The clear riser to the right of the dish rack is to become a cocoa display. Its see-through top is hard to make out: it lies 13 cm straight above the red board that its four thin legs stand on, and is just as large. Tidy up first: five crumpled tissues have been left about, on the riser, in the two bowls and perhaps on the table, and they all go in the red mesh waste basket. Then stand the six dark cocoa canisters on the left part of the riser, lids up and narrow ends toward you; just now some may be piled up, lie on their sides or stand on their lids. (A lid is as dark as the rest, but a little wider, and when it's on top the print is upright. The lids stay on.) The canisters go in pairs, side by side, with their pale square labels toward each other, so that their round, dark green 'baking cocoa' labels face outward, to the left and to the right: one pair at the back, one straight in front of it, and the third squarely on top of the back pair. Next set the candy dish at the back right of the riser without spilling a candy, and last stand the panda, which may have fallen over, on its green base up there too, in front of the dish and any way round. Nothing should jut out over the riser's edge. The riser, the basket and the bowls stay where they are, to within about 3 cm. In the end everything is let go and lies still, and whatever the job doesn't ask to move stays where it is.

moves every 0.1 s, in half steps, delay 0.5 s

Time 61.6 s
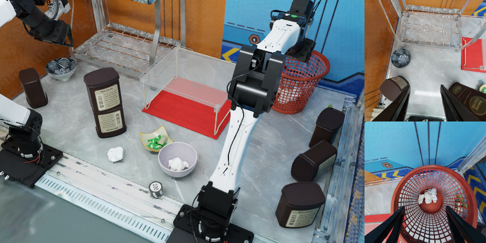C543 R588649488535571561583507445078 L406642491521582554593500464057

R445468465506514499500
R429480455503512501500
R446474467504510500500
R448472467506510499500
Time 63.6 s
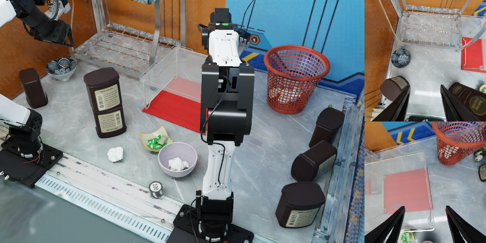C543 R532654459524583550581510443078 L406642491521582554593500464057

R453498467507502496500
R438504459505498497500
R454498469507500496500
R458498469507502496500
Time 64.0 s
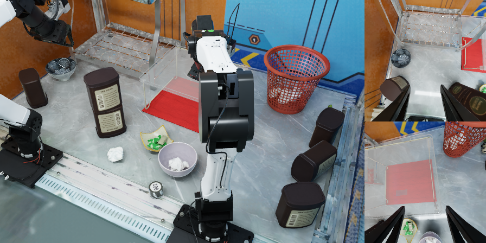C543 R523656454522584549583510445078 L406642491521582554593500464057

R453500467509500496500
R439506461507496496500
R456500470508498498500
R460498473510500497500
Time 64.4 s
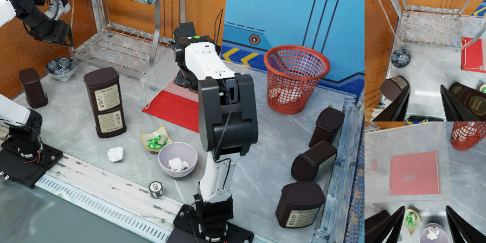C543 R513658449519585549586509450078 L406642491521582554593500464057

R455500471512498497500
R438504464512494497500
R455500473510498497500
R457498476513498498500
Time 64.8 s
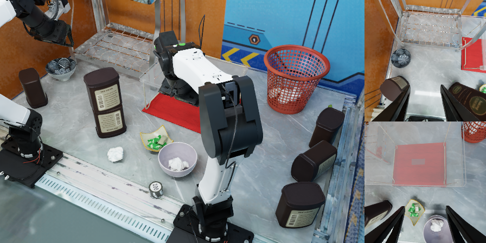C543 R502661443516586549590508456078 L406642491521582554593500464057

R454502474513498498500
R439508466512492497500
R453504476513496498500
R455506482513498498500
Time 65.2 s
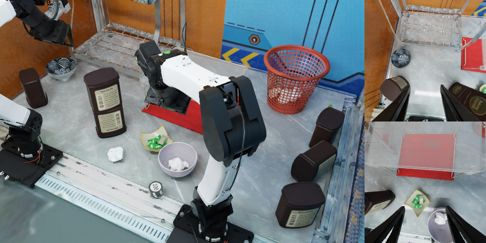C543 R492664437512586550593508464078 L406642491521582554593500464057

R452514479512498497500
R437520471511494495500
R452514479512498497500
R454514483513500498500
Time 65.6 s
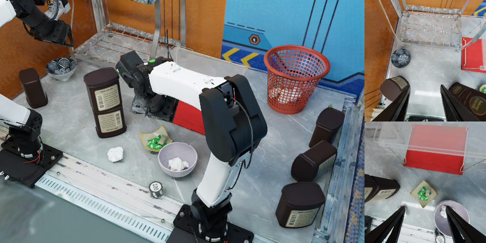C543 R482666431508586551596507472078 L406642491521582554593500464057

R449514483515498499500
R437520475514494497500
R452514484513498498500
R454516487515500499500
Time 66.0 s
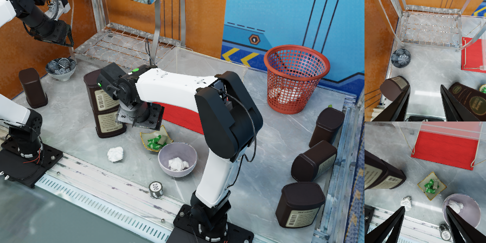C543 R471670425505586551598506480078 L406642491521582554593500464057

R447516488516500501500
R437518484516498501500
R447510492517500503500
R454504502518502505500
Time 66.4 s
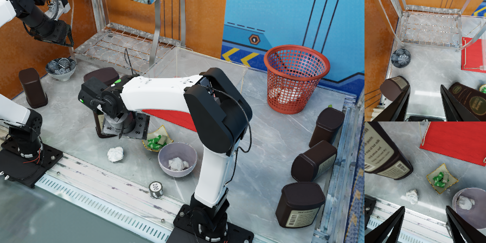C543 R463674420504585552599504486078 L406642491521582554593500464057

R460500509519504506500
R462504510518504505500
R467504510515504504500
R474496511515504504500
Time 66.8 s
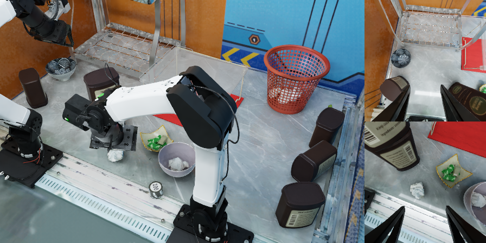C543 R455680415504585552600501491078 L406642491521582554593500464057

R482492513515504504500
R487492515515504504500
R492496515514504502500
R495502513511504499500
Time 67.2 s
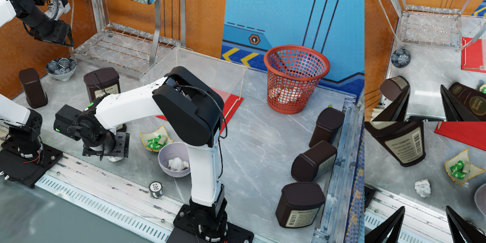C543 R450685413504584554600500493078 L406642491521582554593500464057

R500506513512504497500
R502504513512504497500
R502498513511504499500
R502494513511504499500
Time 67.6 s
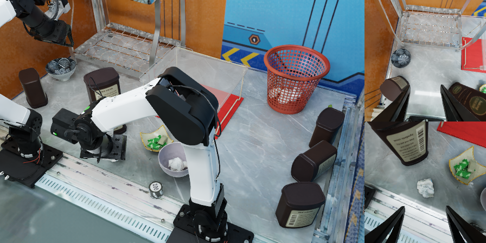C543 R448686414503584554600501493078 L406642491521582554593500464057

R503494512511504499500
R503494512511504499500
R503494510511504499500
R503494510511504499500
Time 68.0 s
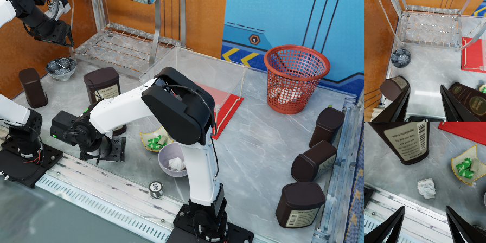C543 R448688414504584554600500493078 L406642491521582554593500464057

R505494511511504499500
R505494511511504499500
R505494511511504499500
R504494509510504497500
R505494511512504497500
R507494510510504497500
R507494510510504497500
R507492510510504497500
R505492511510504497500
R505492511510504497500
R504492509510504497500
R504492509510504497500
R504492509511504499500
R505492511511504499500
R505492511511504499500
R505492511510504497500
R505492511510504497500
R504492509511504499500
R504492509511504499500
R502502528516500501500
R499512547520498504500
R502530555519498502500
R502536555516500501500
R500530545515502499500
R499524534513500500500
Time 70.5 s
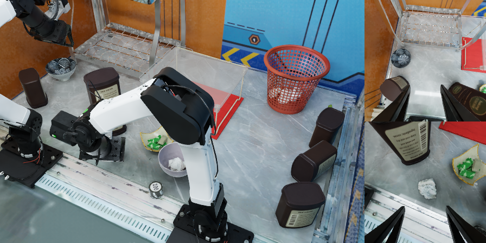C543 R447688414503584554600501493078 L406642491521582554593500464057

R499518530512500501500
R504518527511502499500
R505518524508502498500
R504512518508502498500
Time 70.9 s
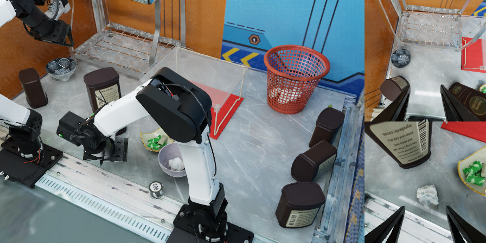C543 R448694420502583556600502494078 L406642491521582554593500464057

R507510514507502496500
R508510512505502497500
R511514513505502496500
R512518512503504496500
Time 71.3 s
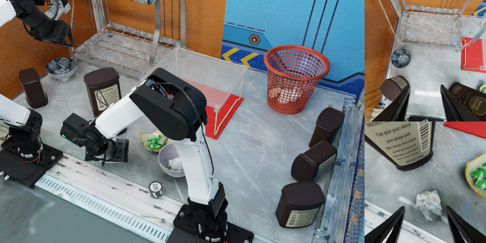C543 R447698423501582557600502495078 L406642491521582554593500464057

R510516511
R508510507
R506504504
R504502505
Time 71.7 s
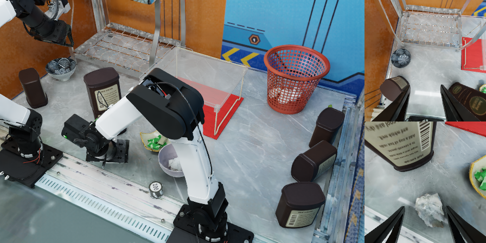C543 R448700424502582558600502495078 L406642491521582554593500464057

R506502504
R506502504
R506502504
R504502505
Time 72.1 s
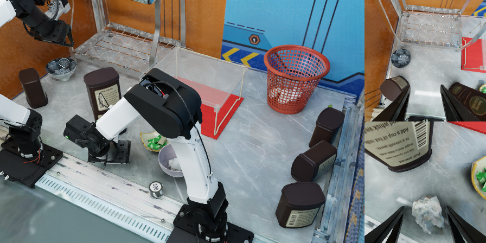C543 R448702425503582557600500494078 L406642491521582554593500464057

R504502505
R504500505
R506500504
R506500504
R506500504
R504500505
R504500505
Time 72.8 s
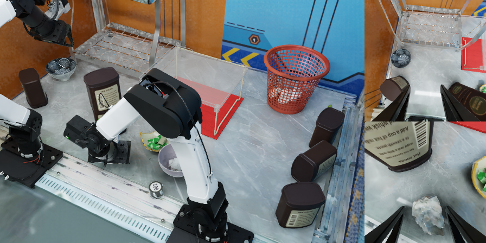C543 R448702425503582557600501494078 L406642491521582554593500464057

R504500505
R504500505
R504500505
R504500505
R504500505
R504500505
R504498505
R505498502
R505498502
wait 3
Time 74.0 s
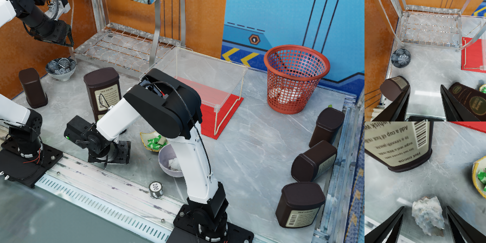C543 R448702425503582558600501494078 L406642491521582554593500464057

R503500501502500499460
R503500501502500499460
R504500498499500498460
R505502497498500496461
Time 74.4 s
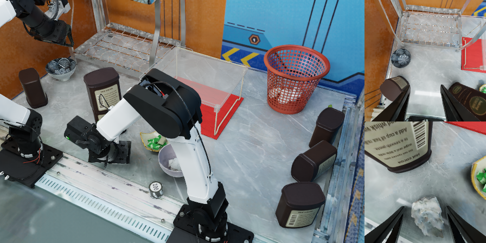C543 R449702425503581558600501494078 L406642491521582554593500464057

R505502496498500496462
R505502496498500496462
R505502496498500496462
R505502496
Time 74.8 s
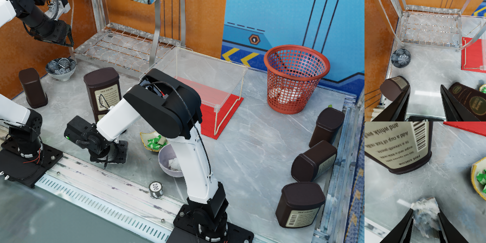C543 R448702426503581559600501494040 L406642491521582554593500464057

R503502496
R503502496
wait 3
R508478485496498495490
R516456474494498492490
R523418471492496493490
R523380475494494501490
R535366498496496511490
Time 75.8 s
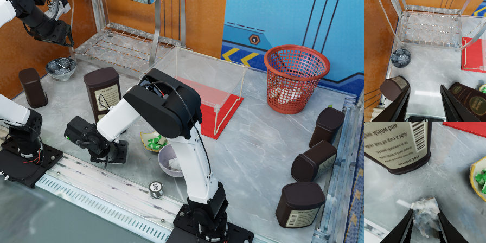C543 R449702426503580559600501493039 L406642491521582554593500464057

R557376516494500514490
R575410526491504509490
R576432527492506506490
R562442521493502508490
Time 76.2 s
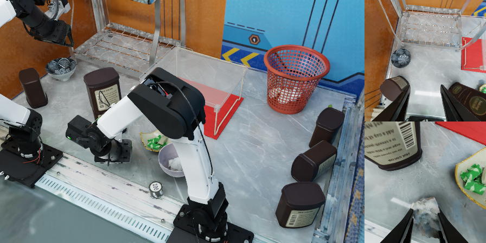C543 R454698423510582556600493494039 L406642491521582554593500464057

R532456511495498509490
R532454515499500512490
R537452522499502512490
R551444531500506513490
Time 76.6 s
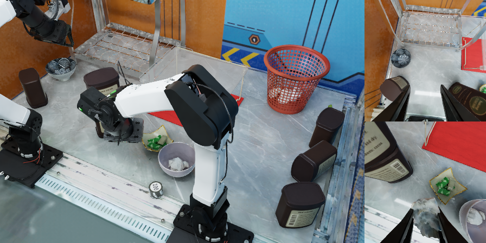C543 R464681427508583555599497489039 L406642491521582554593500464057

R535450525503504514490
R530448525504502513490
R536448527504504513490
R546442535505506515490
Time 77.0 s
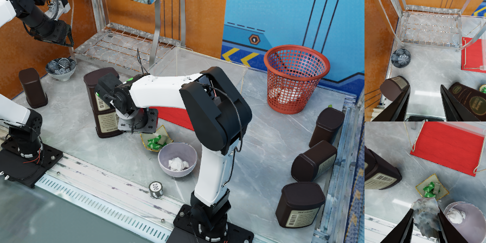C543 R474676430511584552599496485039 L406642491521582554593500464057

R534448528507504514490
R531448527509502513490
R536448532509504513490
R548442539511508513490
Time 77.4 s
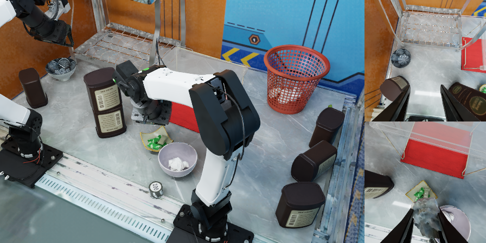C543 R483672434514585550598497478039 L406642491521582554593500464057

R534446532511506513490
R531446532512502512490
R537446535512502512490
R552440541513506514490
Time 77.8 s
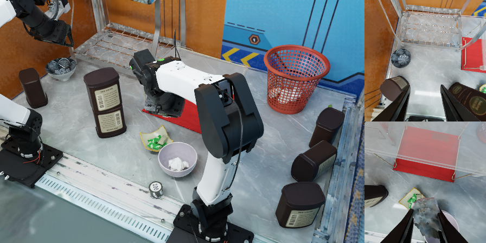C543 R493668438517586549596498471039 L406642491521582554593500464057

R536446536512504512490
R531448536514502511490
R537454540512500510490
R552452546513504509490
